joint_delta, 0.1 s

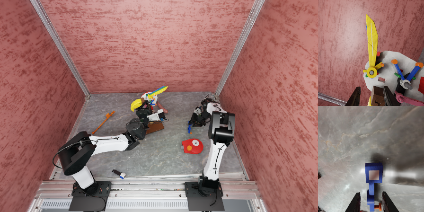R joints -11 124 90 -57 -27 0, 406 -300 37, 6 44 -90, -16 -88 -44, 27. L joints -50 100 53 59 -41 85, 380 5 295, 97 -17 15, 11 -25 -96, 32. Camera -124 -60 889, 64 0 -77, 0 -100 0

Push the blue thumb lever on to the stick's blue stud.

R511508477533499512499 L500500500500500500499
